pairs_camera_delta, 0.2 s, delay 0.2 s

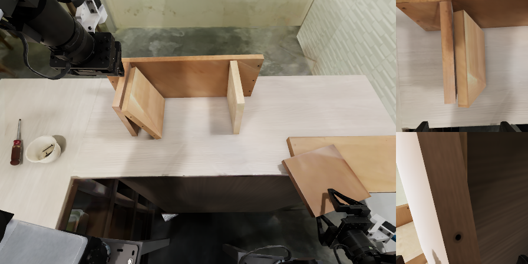R 353 201 512, -3 -49 87, -2 87 49, 93. L -198 -132 404, 1 10 99, 100 3 -2, 59. Camera 578, -1 -48 -88

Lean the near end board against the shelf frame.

R: position x=+22 y=-26 z=-4 rotation rx=+2.5 ry=+7.5 rz=-5.4 grip=+1 | L: position x=+0 y=+0 z=+0 rotation rx=+0.1 ry=+0.0 rz=+0.0 grip=+1
